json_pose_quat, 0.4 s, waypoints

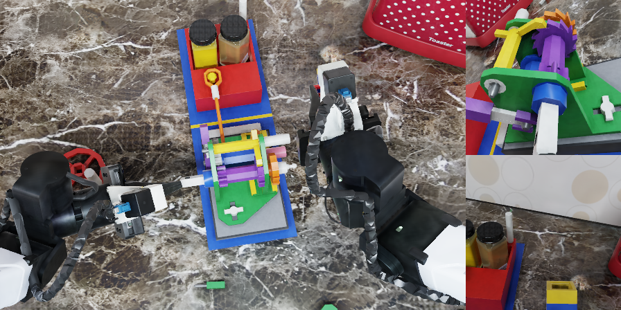R 336 -118 210, 95 16 -25, 19 -98 8, 18. L 237 92 109, 35 -89 -29, -89 -22 -41, 0. Camera 1 -2 853, 36 1 -93, 0 -100 -1
{"right": {"position": [0.336, -0.118, 0.210], "rotation": [0.026, -0.784, -0.101, -0.612], "gripper": 0.018}, "left": {"position": [0.237, 0.092, 0.109], "rotation": [0.220, 0.549, -0.585, 0.554], "gripper": 0.000}}

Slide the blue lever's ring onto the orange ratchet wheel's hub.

{"right": {"position": [0.269, -0.110, 0.146], "rotation": [0.052, -0.749, -0.050, -0.658], "gripper": 0.000}}
